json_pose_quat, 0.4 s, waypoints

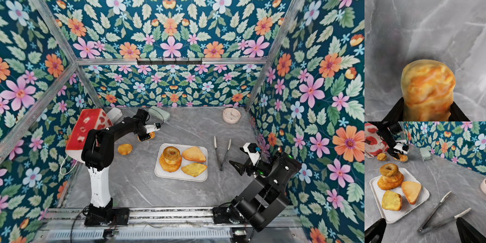R 216 -320 214, 66 67 -35, 71 -71 -1, 92. L 460 176 40, 32 -6 -95, -89 -36 -28, 52. Camera -115 -55 884, 63 -1 -77, -1 -100 0
{"right": {"position": [0.216, -0.320, 0.214], "rotation": [0.222, -0.758, -0.313, -0.527], "gripper": 0.092}, "left": {"position": [0.460, 0.176, 0.040], "rotation": [0.066, -0.811, 0.561, -0.152], "gripper": 0.052}}

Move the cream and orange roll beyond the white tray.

{"right": {"gripper": 0.093}, "left": {"position": [0.464, 0.175, 0.052], "rotation": [0.070, -0.810, 0.559, -0.165], "gripper": 0.047}}
